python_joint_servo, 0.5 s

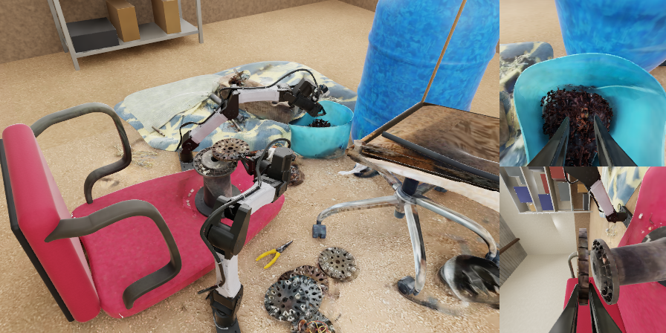R joints 44 90 70 8 -74 80, 166 -33 342, -48 88 -5, 1 -6 -100, 12. L joints -8 141 141 -35 -13 -10, 662 362 221, 82 12 -56, 15 -99 1, 31. Camera -88 -1002 1112, 21 75 -63, 96 -27 0
right.servo_j([0.772, 1.578, 1.221, 0.145, -1.286, 1.394])
right.gripper.move(0.012)
left.servo_j([-0.148, 2.453, 2.453, -0.619, -0.226, -0.182])
left.gripper.move(0.031)

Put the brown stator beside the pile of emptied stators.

right.servo_j([0.538, 1.501, 1.519, -0.586, -1.351, 0.850])
right.gripper.move(0.000)
left.servo_j([-0.117, 2.025, 1.919, -0.485, -0.042, -0.320])
left.gripper.move(0.032)
